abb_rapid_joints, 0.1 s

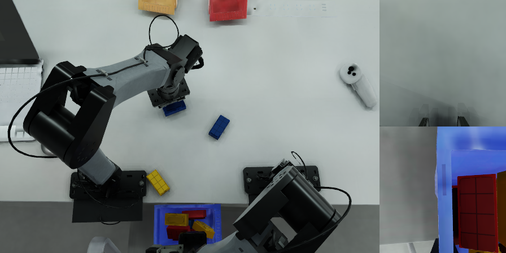R joints 129 111 53 -33 12 39, -161 21 260, 16 12 -98, 99 -1 16, 7. L joints -38 96 54 -45 -7 -59, 238 71 331, 13 7 -99, 36 -93 -2, 28. Camera -82 17 1105, 29 -1 -96, -3 -100 0
T_ROB_R: MoveAbsJ [129.4,111.1,53.4,-32.6,11.7,39.2], vmax, fine, tool0;
T_ROB_R: g_MoveTo 7.0;
T_ROB_L: MoveAbsJ [-38.0,96.1,54.3,-44.7,-7.4,-58.6], vmax, fine, tool0;
T_ROB_L: g_MoveTo 28.2;

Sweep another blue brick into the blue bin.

T_ROB_R: MoveAbsJ [129.6,113.1,53.5,-31.6,10.4,39.3], vmax, fine, tool0;
T_ROB_R: g_MoveTo 0.0;
T_ROB_L: MoveAbsJ [-44.6,91.7,50.1,-48.3,0.9,-61.7], vmax, fine, tool0;
T_ROB_L: g_MoveTo 28.6;
